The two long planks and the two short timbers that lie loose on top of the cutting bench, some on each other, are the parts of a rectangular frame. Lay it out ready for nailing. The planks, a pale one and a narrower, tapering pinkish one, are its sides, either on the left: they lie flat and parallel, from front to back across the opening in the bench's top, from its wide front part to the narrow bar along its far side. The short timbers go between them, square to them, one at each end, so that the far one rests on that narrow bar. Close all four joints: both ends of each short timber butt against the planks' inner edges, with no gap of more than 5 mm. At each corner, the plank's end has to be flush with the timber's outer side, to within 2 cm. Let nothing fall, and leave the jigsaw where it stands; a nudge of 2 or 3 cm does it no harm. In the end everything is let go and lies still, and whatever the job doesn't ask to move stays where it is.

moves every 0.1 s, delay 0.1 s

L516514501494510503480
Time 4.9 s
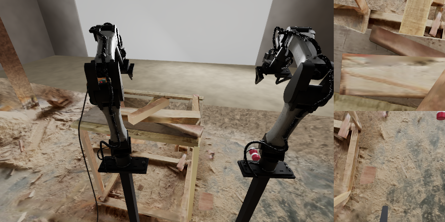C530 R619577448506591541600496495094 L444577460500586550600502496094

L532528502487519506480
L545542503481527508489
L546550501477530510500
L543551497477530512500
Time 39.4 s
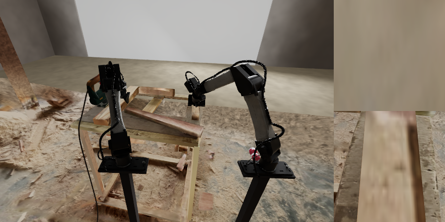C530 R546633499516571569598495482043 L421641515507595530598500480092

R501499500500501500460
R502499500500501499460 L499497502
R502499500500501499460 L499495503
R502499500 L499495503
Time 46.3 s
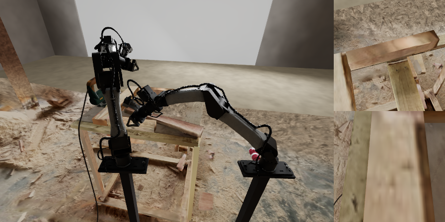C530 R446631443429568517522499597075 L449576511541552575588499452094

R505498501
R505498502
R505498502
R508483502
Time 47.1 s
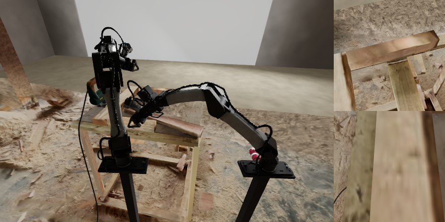C530 R451630441432571515522500598075 L449576511541552575588499452094

R548456522503511507500
R555464531503515508500
R556468536504517510500
R553470536504517511500
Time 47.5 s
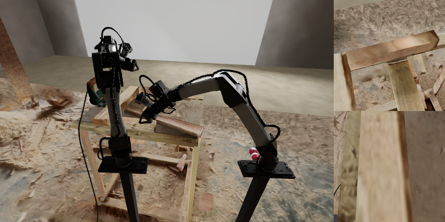C530 R469626445433571520530501595075 L449576511541552575588499452094

R551470535505517511500
R543474532506516511500
R537481529505514510500
R526489524505511509500
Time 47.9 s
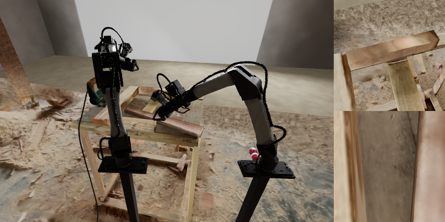C530 R485626451433568529541501591075 L449576511541552575588499452094

R518496520504508507500
R511493516504506507500
R506489514504505506500
R503484513504505506500
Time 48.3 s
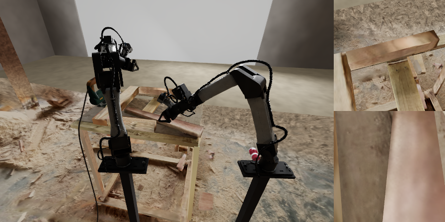C530 R490630453433567532544501590075 L449576511541552575588499452094

R502482512504504505500
R502483511503504504500
R503484511502504504500
R503485510502504504500
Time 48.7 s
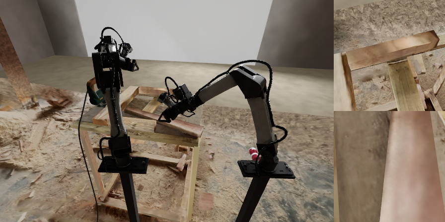C530 R490630454432565533544501590075 L449576511541552575588499452094

R503485510502504503500
R503486508502504503500
R502488505501503502500
R501491503501502502500
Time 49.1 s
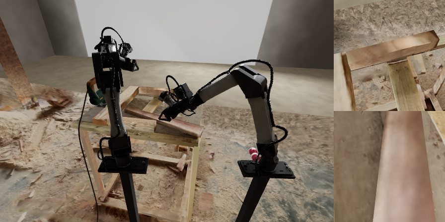C530 R490627456431563535545501589075 L449576511541552575588499452094

R501496502
R501501502
R501502501
R501502501
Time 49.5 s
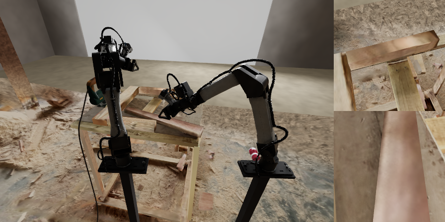C530 R490625456430562536546501589075 L449576511541552575588499452094

R501502500
R500502500
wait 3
R500509501
R500517501
R500524502
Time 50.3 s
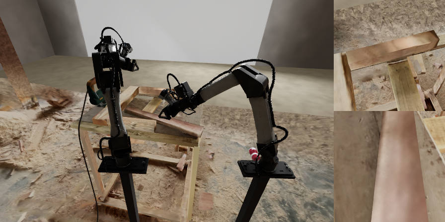C530 R491626456430562537547500588075 L449576511541552575588499452094

R500531503499501499500
R499535503
R500539502
R500533500498500497500
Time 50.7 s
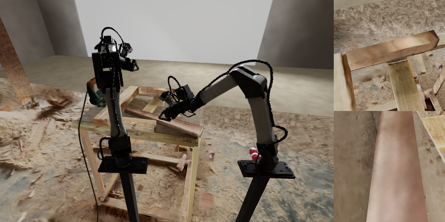C530 R491629457430560538547500588075 L449576511541552575588499452094

R500524500
R499518501
R500517501
R500518500
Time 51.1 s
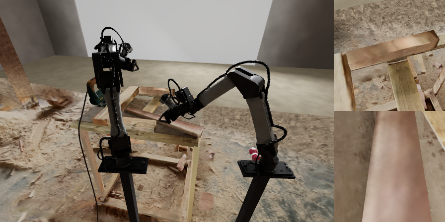C530 R491632457430560538548500588075 L449576511541552575588499452094

R501519500498500498500
R501517499498500498500
R501512499
R500505500
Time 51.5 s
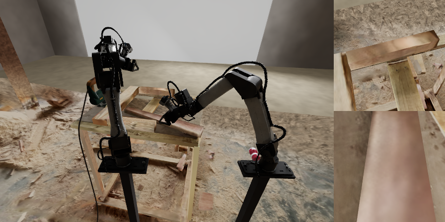C530 R491636457431562537548500588075 L449576511541552575588499452094

hold
hold
hold
hold
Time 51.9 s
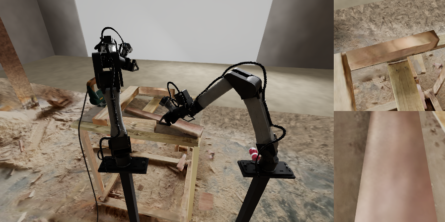C530 R491636457431562537548500588075 L449576511541552575588499452094

hold
R500500499500500500460
R500500499500500500460
R500499499500500500460
R500499499500500500460
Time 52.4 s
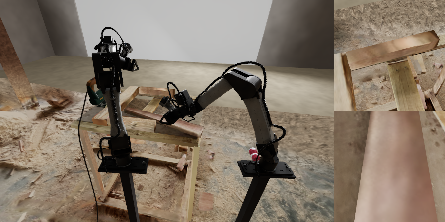C530 R491636457431562537548500588057 L449576511541552575588499452094

R500499499500500500460
R501473504502503502490
R502446509504506503490
R503422515507511507490
R504399522509515511490
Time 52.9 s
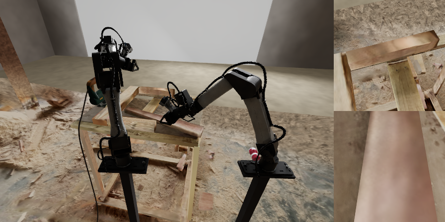C530 R491636457432563537549501587057 L449576511541552575588499452094

R506396527511522513490
R504395530512525516490
R504404530513529517490
R507413530512531517490
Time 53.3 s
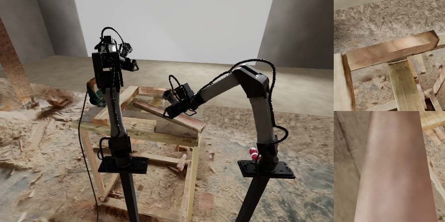C530 R498627463445566552568499574057 L449576511541552575588499452094

R507421526511532516490
R508425523511533515490
R508426524511534515490
R509428526512535515490
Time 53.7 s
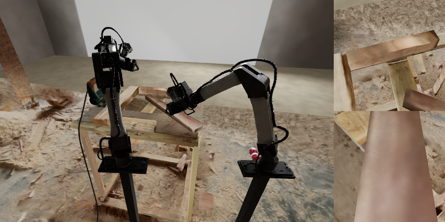C530 R503624468463566566586497551057 L449576511541552575588499452094

R510436528511536514490
R512446529510537512490
R514460529509537508490
R517470526507536505490
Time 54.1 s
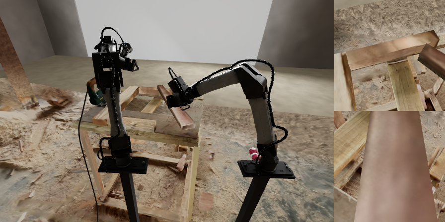C530 R506617474480562576597500525057 L449576511541552575588499452094

R517472526507535504490
R516470526508535504490
R513466528510532505490
R512465529511530505490
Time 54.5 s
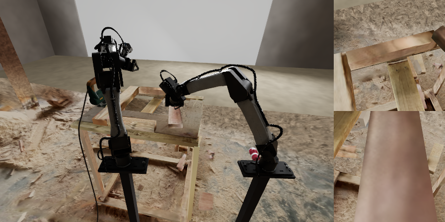C530 R507620482505563577600501492057 L449576511541552575588499452094

R509470525511524504490
R507475524511520504490
R509483518510515502490
R508488514510511500490
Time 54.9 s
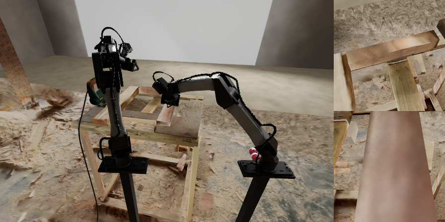C530 R505623489515562577597506476057 L449576511541552575588499452094

R509492509509508498490
R507494507509506498490
R506494506508505498490
R504497506507504497490
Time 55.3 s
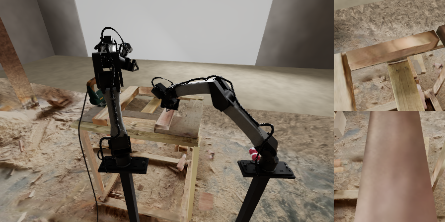C530 R506631489518564575597503474057 L449576511541552575588499452094

R502499505505503497490
R501502503504503497490
R501500502503502497490
R503504499500501496490
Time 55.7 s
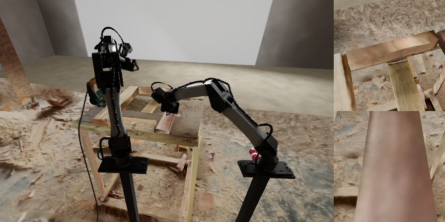C530 R506636488519564574597501474057 L449576511541552575588499452094

R503504500501501496490
R503503500501501496490
R503503500501501496490
R503503500501501496490
R503503500501501496490
R503503500501501496490
R503503500501501496490
R503503500501501497490
R503503500
R503503500
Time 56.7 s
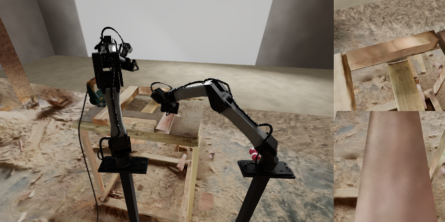C530 R506636488520563575597499474057 L449576511541552575588499452094

R503503500
R502503500
R502503500
R502502500
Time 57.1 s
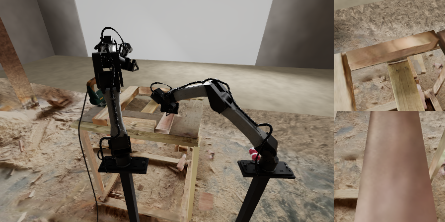C530 R506636488521562575597499474057 L449576511541552575588499452094

R503502500
R503503500
R493489503502500504490
R484475506505499508490
R477472506506498510490
R471470505506496512490
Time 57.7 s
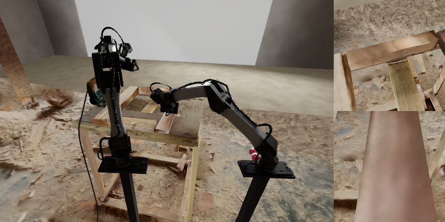C530 R505636489522562576596498474057 L449576511541552575588499452094

R467474501504494514490
R464478498502492515490
R458483495500490517490
R453489491498488518490
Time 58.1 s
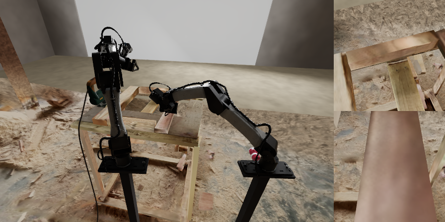C530 R505636490522561576597498474057 L449576511541552575588499452094

R454491491498488517490
R455492491497488517490
R455492491498489517490
R455492491498489517490
R456492491498489517490
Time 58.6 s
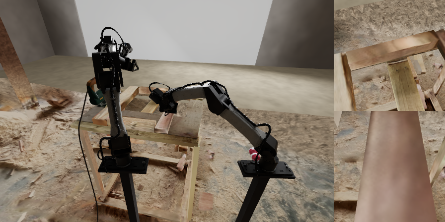C530 R504636490521561576597498475057 L449576511541552575588500452094

R456492491498489517490
R456492491498489517490
R456492491498489517490
R456492491498489517490
R456492491498489517490
R450482490499487518490
R445473490501485520490
R443474488500484519490
R442475487500483520490
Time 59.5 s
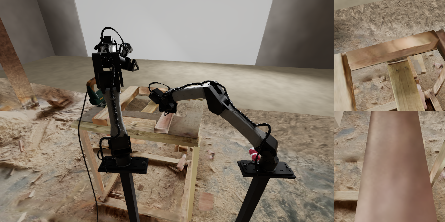C530 R504636490521561576597498475057 L449576511541552575588500452094

R443479486499483519490
R443483485498483518490
R443483485498483518490
R443483485498483518490
R443483485498483518490
R443483485498483518490
R443483485498483518490
R443483485498483518490
R443483485498483518490
R443483485498483518490
R463489490499489512538
R483495495499495505538
R491497497499497503530
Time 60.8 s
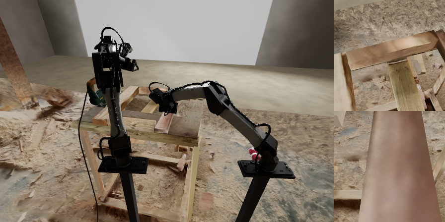C530 R501636490517562577597502477092 L449576511541552575588500452094

R508498500499501496500
R507482496499501497500
R505469490
R508457485
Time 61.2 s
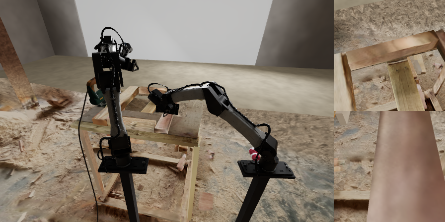C530 R502637489520561576597499476093 L449576511541552575588500452094

R511446482
R523436478
R533424474500498503500
R540417472502498504500
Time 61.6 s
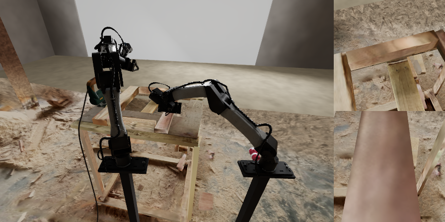C530 R507633486524562574597494475093 L449576511541552575588500452094

R544417472502498505500
R542427474502498505500
R539438476501497504500
R531453481500497502500
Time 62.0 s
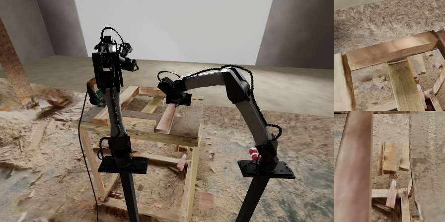C530 R520613477522562576597497474093 L449576511541552575588500452094

R525463486500497502500
R516471490500497501500
R511476491499496500500
R507476492499496501500
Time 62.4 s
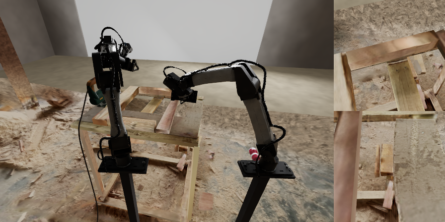C530 R525610475522561576596498474093 L449576511541552575588500452094

R507476492500496501500
R507476492500497501500
R507476492500497502500
R505476493500497502500
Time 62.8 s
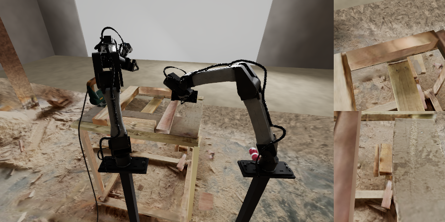C530 R526609475522561576597497474093 L449576511541552575588500452094

R504480495500497502500
R501489496
R500498497
R499505498
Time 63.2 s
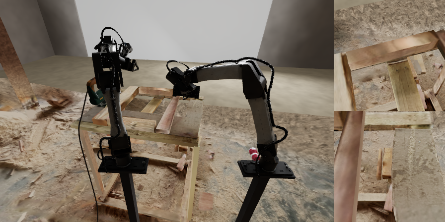C530 R527602474520560577597499476093 L449576511541552575588500452094

R499505499
R498502500
R498501501
hold
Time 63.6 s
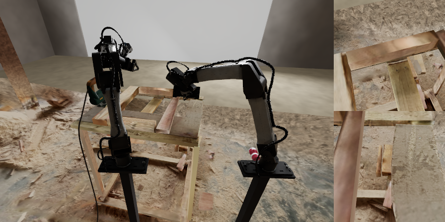C530 R527603473519562576597498477093 L449576511541552575588500452094

hold
R485505507501481502460
R471510512501461503460
R472515512501451503460
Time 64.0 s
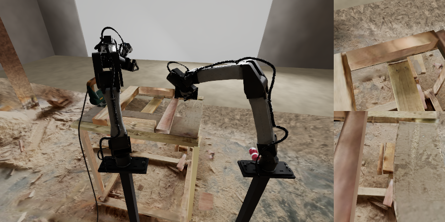C530 R527607473514564576599495485065 L449576511541552575588500452094

R471507515504449505460
R471502513506449506460
R471504510506449506474
R474505509505450506492
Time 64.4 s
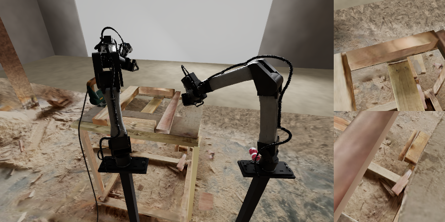C530 R527619475484570569596494528004 L449576511541552575588500452094

R478507509505451506500
R479507509505455506500
R478513509504458505500
R475523509503462504500
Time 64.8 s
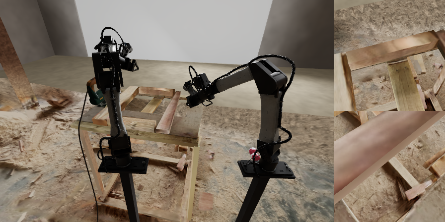C530 R528624479456571555575496566000 L449576511541552575588500452094

R474529510501465503500
R470523515502470504500
R469517518503474505500
R470515517503479504500
